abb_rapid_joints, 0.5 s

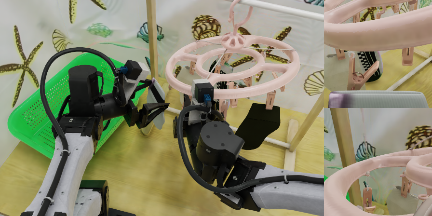R joints 70 70 32 40 49 -1, 235 55 269, 93 38 3, 38 -93 -2, 12. L joints 13 42 27 -6 60 19, 253 140 232, 66 -73 -18, -74 -67 -2, 79. Camera -222 12 780, 62 14 -77, 24 -97 1
T_ROB_R: MoveAbsJ [70.3,70.0,32.3,39.6,48.7,-0.6], vmax, fine, tool0;
T_ROB_R: g_MoveTo 11.8;
T_ROB_L: MoveAbsJ [13.2,41.6,26.9,-5.8,59.9,18.8], vmax, fine, tool0;
T_ROB_L: g_MoveTo 78.7;

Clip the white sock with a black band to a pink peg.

T_ROB_R: g_MoveTo 8.0;
T_ROB_L: MoveAbsJ [5.0,54.5,17.6,20.2,68.8,17.0], vmax, fine, tool0;
T_ROB_L: g_MoveTo 72.7;
